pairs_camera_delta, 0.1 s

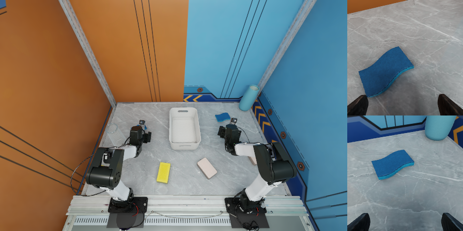R 372 92 966, 27 -35 90, 95 22 -21, 86. L -214 114 970, -4 -28 96, 99 14 8, 86. Camera 881, -1 -64 -77

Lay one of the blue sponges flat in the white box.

R: position x=-1 y=-31 z=+28 rotation rx=-5.2 ry=+5.4 rz=+13.0 grip=-1 | L: position x=+19 y=-20 z=+14 rotation rx=-9.3 ry=+5.1 rz=+10.9 grip=-1
